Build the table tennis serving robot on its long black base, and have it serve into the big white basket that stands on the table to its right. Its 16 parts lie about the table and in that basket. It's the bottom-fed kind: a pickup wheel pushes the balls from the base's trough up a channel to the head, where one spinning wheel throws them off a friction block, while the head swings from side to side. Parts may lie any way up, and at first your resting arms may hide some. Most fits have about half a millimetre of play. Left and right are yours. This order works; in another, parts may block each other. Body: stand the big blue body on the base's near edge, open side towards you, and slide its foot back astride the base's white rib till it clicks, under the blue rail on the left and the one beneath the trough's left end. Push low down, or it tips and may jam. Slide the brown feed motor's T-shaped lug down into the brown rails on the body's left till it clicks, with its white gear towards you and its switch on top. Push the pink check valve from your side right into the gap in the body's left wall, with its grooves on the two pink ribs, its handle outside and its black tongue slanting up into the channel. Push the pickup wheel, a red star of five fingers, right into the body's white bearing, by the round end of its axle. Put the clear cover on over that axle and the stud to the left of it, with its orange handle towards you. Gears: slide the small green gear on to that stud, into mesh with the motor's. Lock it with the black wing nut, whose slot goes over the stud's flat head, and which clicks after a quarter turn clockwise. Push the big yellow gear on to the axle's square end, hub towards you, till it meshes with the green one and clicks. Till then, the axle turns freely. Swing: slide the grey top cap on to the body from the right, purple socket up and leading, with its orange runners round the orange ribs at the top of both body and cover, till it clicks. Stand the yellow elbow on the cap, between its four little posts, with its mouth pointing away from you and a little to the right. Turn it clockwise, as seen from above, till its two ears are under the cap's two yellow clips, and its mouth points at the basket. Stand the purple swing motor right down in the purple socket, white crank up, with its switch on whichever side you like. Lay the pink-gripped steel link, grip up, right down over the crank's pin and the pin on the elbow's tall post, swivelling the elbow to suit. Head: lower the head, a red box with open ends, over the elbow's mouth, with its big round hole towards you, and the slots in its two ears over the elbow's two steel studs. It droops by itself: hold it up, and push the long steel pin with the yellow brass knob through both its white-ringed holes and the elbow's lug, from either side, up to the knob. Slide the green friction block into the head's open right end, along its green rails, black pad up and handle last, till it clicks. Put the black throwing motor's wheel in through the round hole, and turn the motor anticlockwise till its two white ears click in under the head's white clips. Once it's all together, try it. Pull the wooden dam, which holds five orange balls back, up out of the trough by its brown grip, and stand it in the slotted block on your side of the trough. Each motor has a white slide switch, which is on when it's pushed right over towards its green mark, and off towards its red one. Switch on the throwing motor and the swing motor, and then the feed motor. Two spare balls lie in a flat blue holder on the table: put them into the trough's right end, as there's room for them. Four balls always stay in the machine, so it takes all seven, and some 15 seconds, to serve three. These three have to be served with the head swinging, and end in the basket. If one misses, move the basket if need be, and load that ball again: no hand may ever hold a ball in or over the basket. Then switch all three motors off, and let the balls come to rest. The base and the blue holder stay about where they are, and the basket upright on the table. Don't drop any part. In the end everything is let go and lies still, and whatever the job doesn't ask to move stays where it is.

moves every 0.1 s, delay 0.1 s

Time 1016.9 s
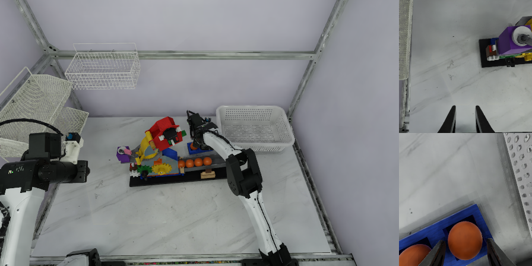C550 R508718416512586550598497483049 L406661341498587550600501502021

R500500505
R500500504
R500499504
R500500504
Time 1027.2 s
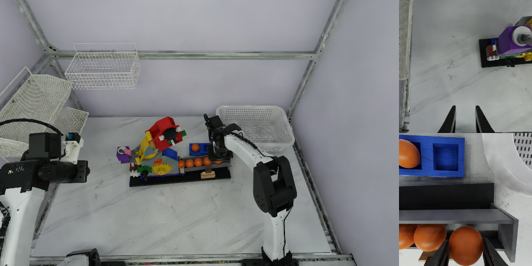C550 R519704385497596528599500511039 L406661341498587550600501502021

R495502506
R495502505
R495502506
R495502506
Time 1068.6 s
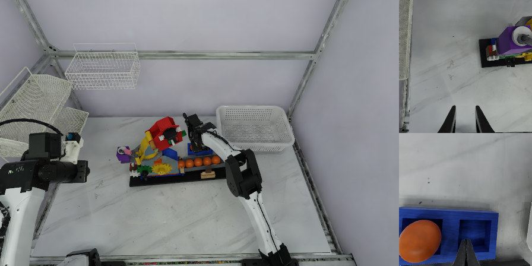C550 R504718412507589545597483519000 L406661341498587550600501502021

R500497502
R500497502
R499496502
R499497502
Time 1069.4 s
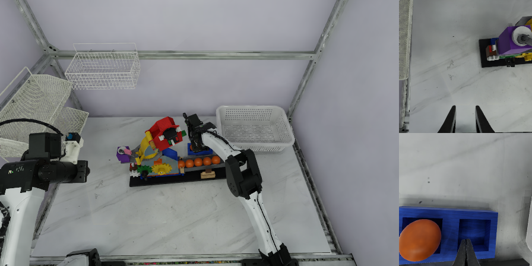C550 R504718412507589545597483519000 L406661341498587550600501502021

R500497502
R500497502
R500497502
R500497502
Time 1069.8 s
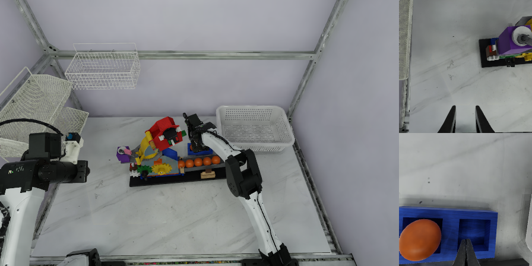C550 R504718412507589545597483519000 L406661341498587550600501502021

R499497502
R499497502
R500497502
R500497502
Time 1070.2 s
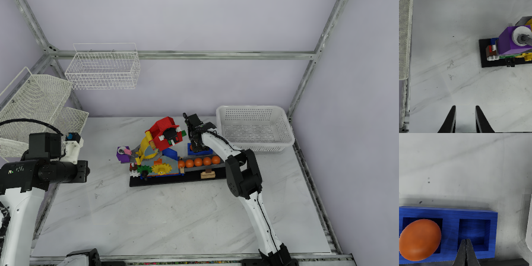C550 R504718412507589545597483519000 L406661341498587550600501502021

R500497502
R499497502
R499497502
R499497502
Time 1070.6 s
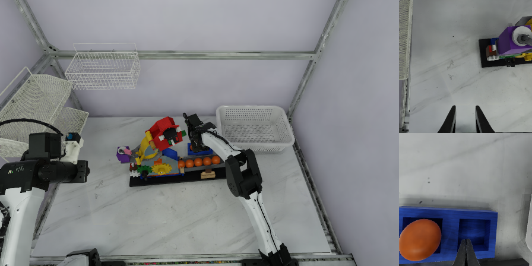C550 R504718412507589545597483519000 L406661341498587550600501502021

R500497502
R500497502
R500497502
R500497502
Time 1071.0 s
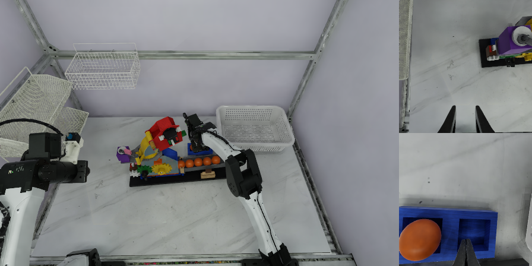C550 R504717411507589545597483519000 L406661341498587550600501502021

R500498502
R499498502
R499498502
R499498502
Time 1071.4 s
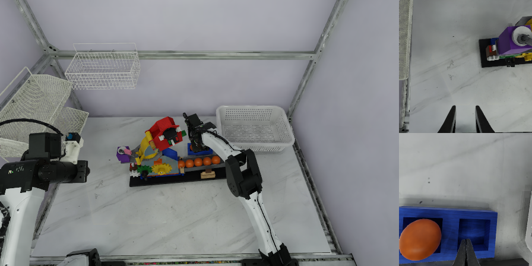C550 R504717412507589545597483519000 L406661341498587550600501502021

R500498502
R500498502
R500498502
R499498502
R499498502
R499499501
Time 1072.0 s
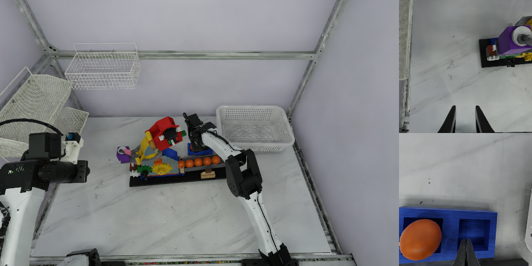C550 R504717412507589546597483519000 L406661341498587550600501502021

hold
R497492499499493503500
R495484497498486506500
R490480495497481508514
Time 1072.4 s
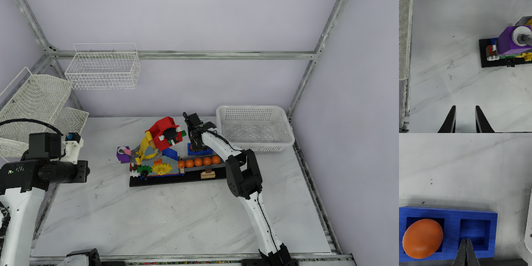C550 R503715411503589545596485523000 L406661341498587550600501502021

R488481494497478509513
R483493494497479509540
R481504493496481507531
R480511494496484506517
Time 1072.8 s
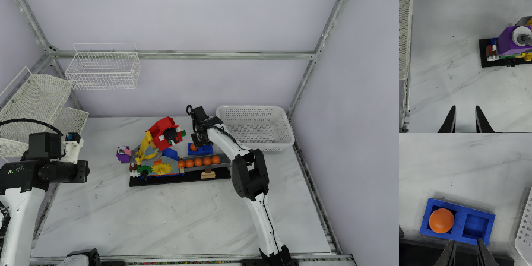C550 R500707411490589545592492538034 L406661341498587550600501502021

R485511496497488505500
R487510497497490504509
R487510498498490504509
R486509498498490505500
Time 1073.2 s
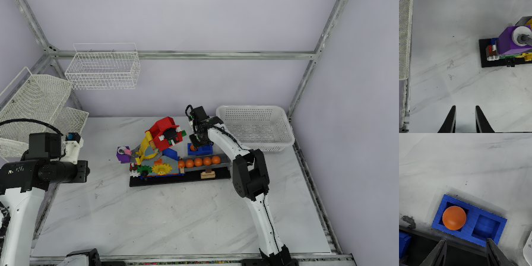C550 R497707409482589541587496548049 L406661341498587550600501502021

R486508499498490505500
R487508500498492505500
R490508501499494504500
R492509502499496503500
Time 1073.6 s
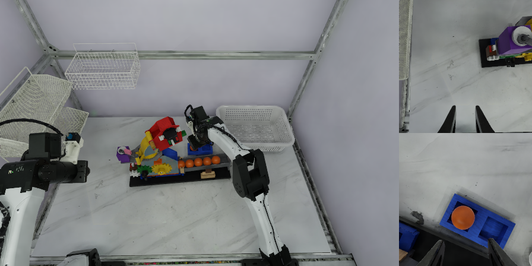C550 R494707408475589538583500555051 L406661341498587550600501502021

R494510502499497502500
R495510503
R496510503
R496510503
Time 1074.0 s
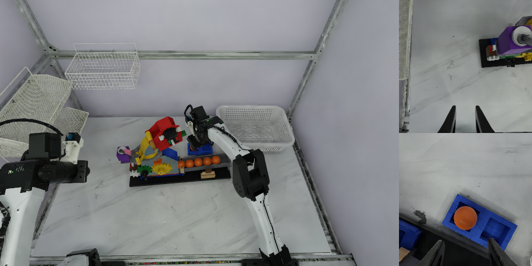C550 R493707408475589537582500557051 L406661341498587550600501502021

R496510503
R496510503
R496510503
R496510503
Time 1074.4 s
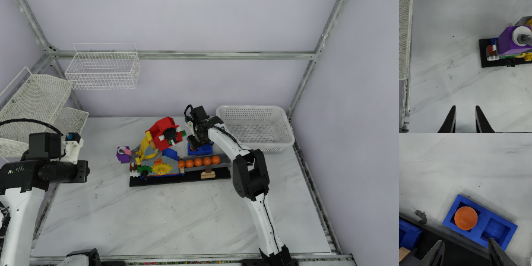C550 R493706408474589537582501557051 L406661341498587550600501502021

R497510503
R499511502
R500510501
R501508500
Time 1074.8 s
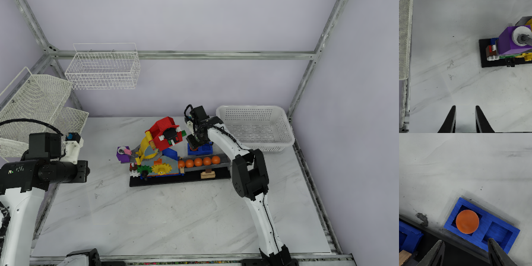C550 R492707408472589537582501558051 L406661341498587550600501502021

R501508500
R500508500
R500508500
R500508499
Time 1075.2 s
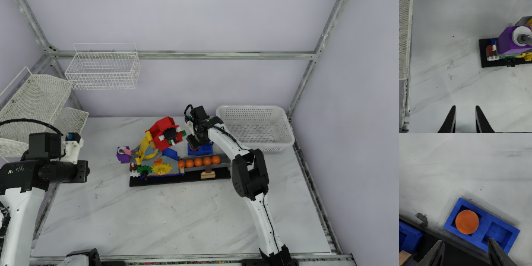C550 R492707409472588537582502558051 L406661341498587550600501502021

R501508499
R500508499
R501508499
R501508499
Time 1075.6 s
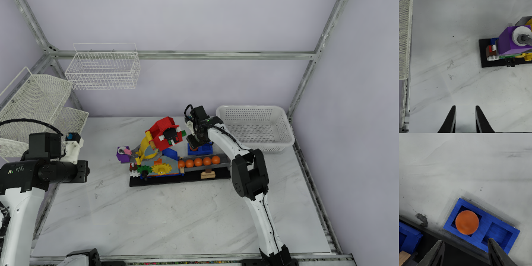C550 R492707409472588537582502558051 L406661341498587550600501502021

R501508499
R501508499
R501508499
R501508499
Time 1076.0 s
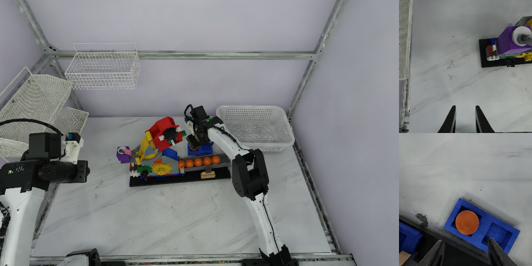C550 R492707409472588537582502558051 L406661341498587550600501502021

R501507499
R501506499
R500503499
hold
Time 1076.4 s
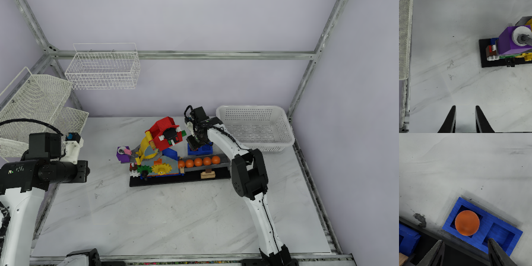C550 R492709409472589536582502558051 L406661341498587550600501502021

hold
hold
hold
hold
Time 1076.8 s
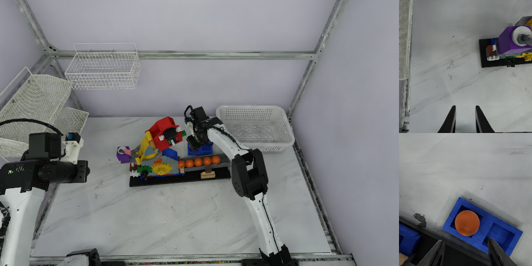C550 R492709409472589536582502558051 L406661341498587550600501502021

R500504500
R499507502
R499509503
R498511503
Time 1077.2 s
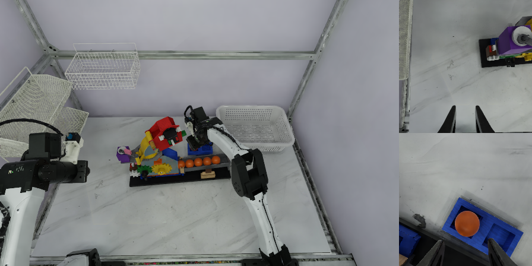C550 R492710409472589536582502558051 L406661341498587550600501502021

R498509504
R498505504
R498501504
R498499503
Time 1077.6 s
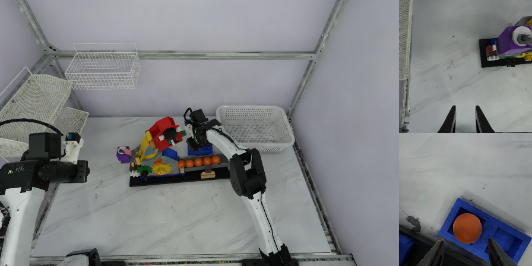C550 R492713409473590535582502558051 L406661341498587550600501502021

R498498502
R499498502
R499499502
R499499502
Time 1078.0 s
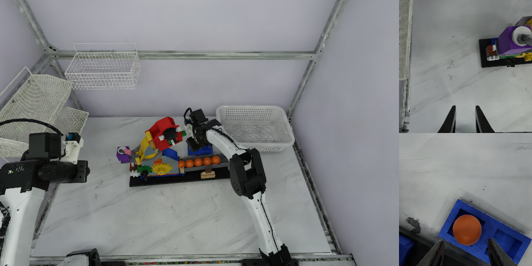C550 R492713409473589536582502558051 L406661341498587550600501502021

R499499502
R499498502
R499497502
R499498501
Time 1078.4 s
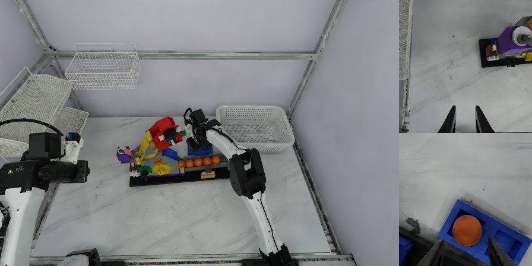C550 R492713410473589536582502558051 L406661341498587550600501502021

hold
hold
R499502502
R498506503
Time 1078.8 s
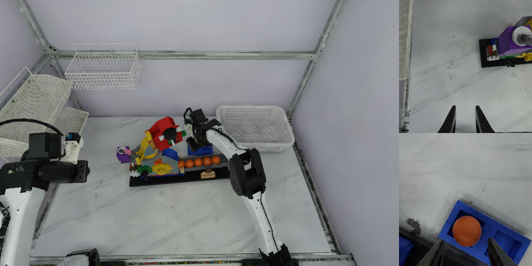C550 R492713410473589536582502558051 L406661341498587550600501502021

R497509504
R497509504
R497506504
R497504504
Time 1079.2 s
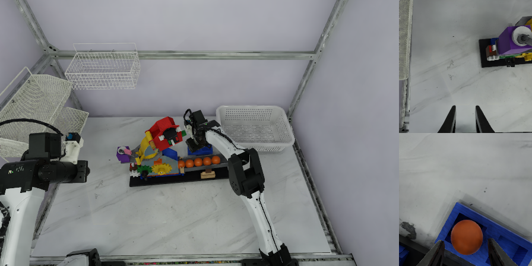C550 R491716411473590535582502558051 L406661341498587550600501502021

R497504505
R497504505
R498503504
R499501502
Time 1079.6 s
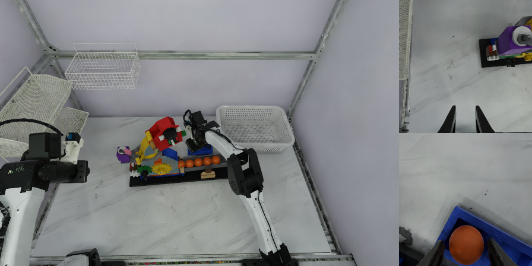C550 R491718412473589536582502558051 L406661341498587550600501502021

hold
hold
hold
R500500500500501500495
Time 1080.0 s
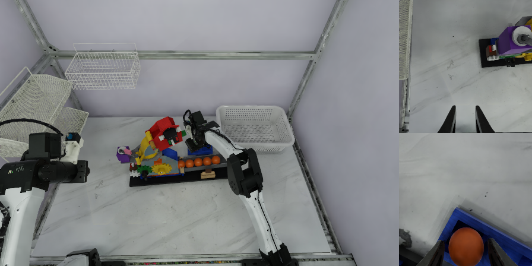C550 R491718412473589536582502558051 L406661341498587550600501502021

R500500500500501500495
R500500500500501500494
R500500500500500500494
R501500500500500500494
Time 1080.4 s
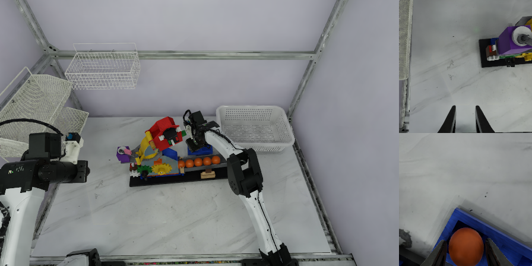C550 R491718412473589536582502558043 L406661341498587550600501502021

R501500500500500500494
R500500500500500500494
R500500499499500500494
R500500499499500500495
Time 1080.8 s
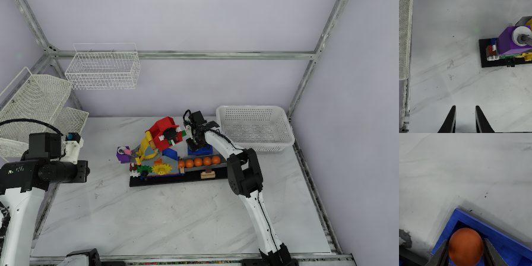C550 R490718412472589536582502558039 L406661341498587550600501502021

R500500499500500500495
R500500499499500500507
hold
hold
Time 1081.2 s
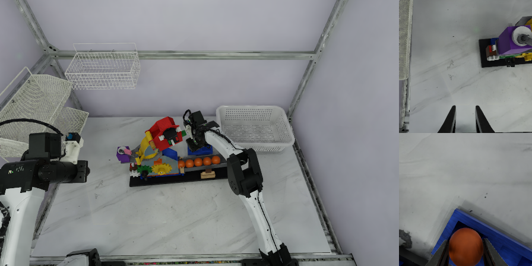C550 R490718412472589537582502558039 L406661341498587550600501502021

hold
hold
R501501498
R501501498
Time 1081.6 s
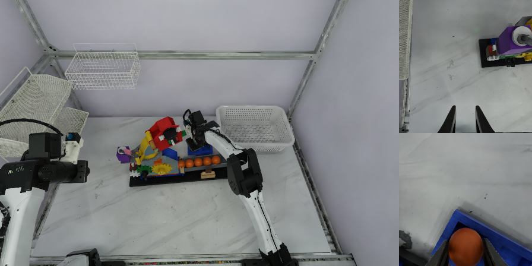C550 R490718413472589537582502558039 L406661341498587550600501502021

R500501498
R500501498
hold
hold
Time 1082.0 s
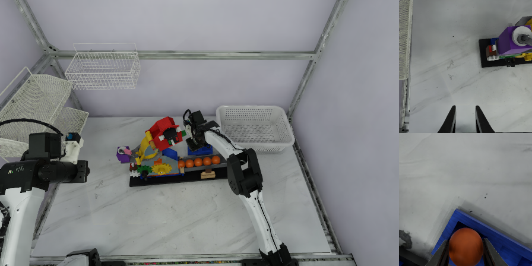C550 R490718413472589536582502558039 L406661341498587550600501502021

R500501498
hold
hold
hold
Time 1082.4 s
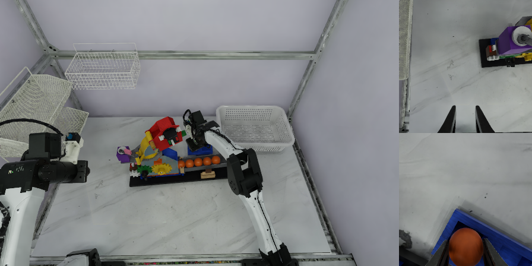C550 R490718412472589536582502558039 L406661341498587550600501502021

hold
hold
hold
hold
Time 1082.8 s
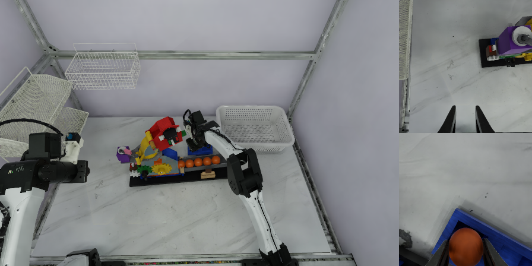C550 R490718412472589536582502558039 L406661341498587550600501502021

hold
hold
hold
hold
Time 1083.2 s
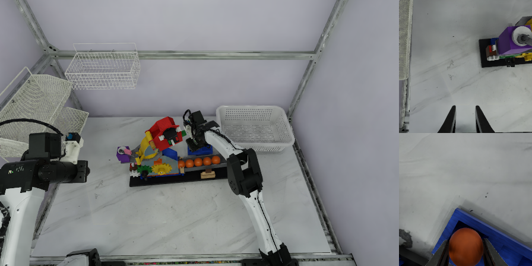C550 R490718412472589536582502558039 L406661341498587550600501502021

hold
hold
hold
hold
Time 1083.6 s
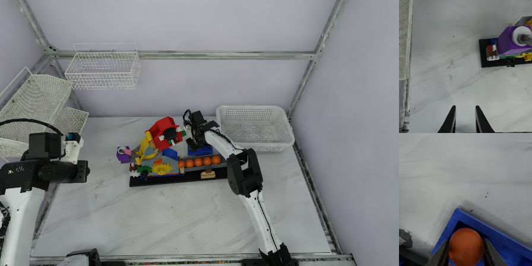C550 R490718412472589536582502558039 L406661341498587550600501502021

hold
hold
hold
hold
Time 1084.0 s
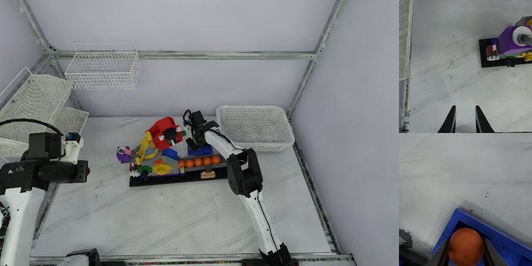C550 R490718412472589536582502558039 L406661341498587550600501502021

hold
hold
hold
hold
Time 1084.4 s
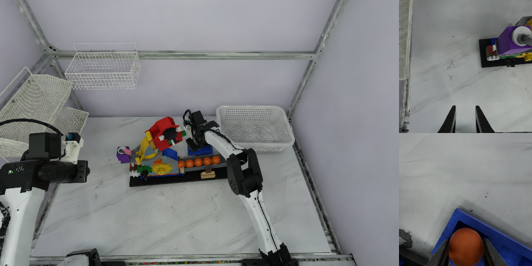C550 R490718412472589536582502558039 L406661341498587550600501502021

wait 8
R501496497
R503493495498500499500
R503489495
R503484495
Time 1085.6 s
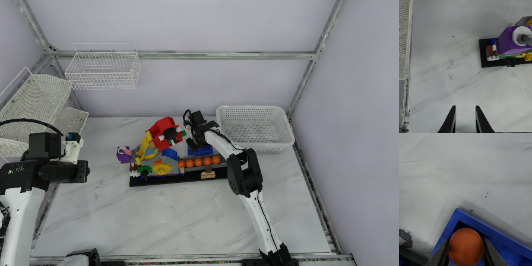C550 R491718412473590535582502558039 L406661341498587550600501502021

R500479499500500500500
R498474504503500501500
R497477507504500501500
R498482506504500501500
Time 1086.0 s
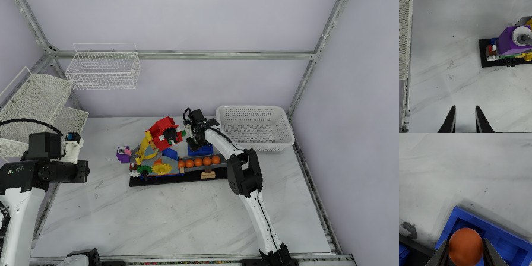C550 R491716411473590533582503558039 L406661341498587550600501502021

R498486505503500501500
R499489504
R499489505503500501500
R499488505503500501500
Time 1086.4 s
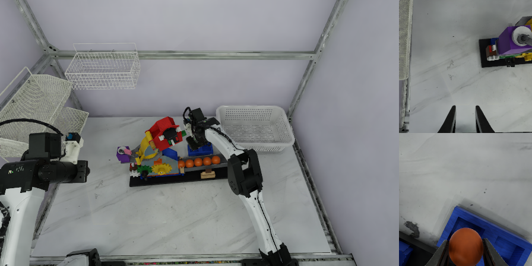C550 R491715411473590534582503558039 L406661341498587550600501502021

R498488505503500501500
R498488505503500501500
R498488506504500501500
R498488506504500501500
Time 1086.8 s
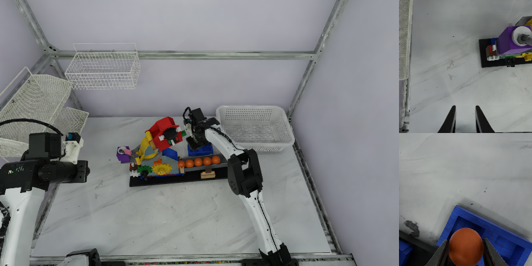C550 R491715410474591533582503558039 L406661341498587550600501502021

R498488507504500501500
R498488507504500501500
R498488507504500501500
R498487507504500501500
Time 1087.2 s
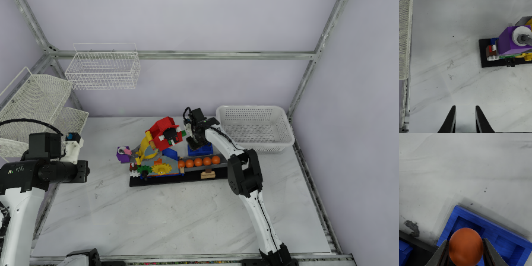C550 R491715410474591533582503558039 L406661341498587550600501502021

R498488507504500501500
R498489506503500501500
R499491504503500501500
R499491505503500501500
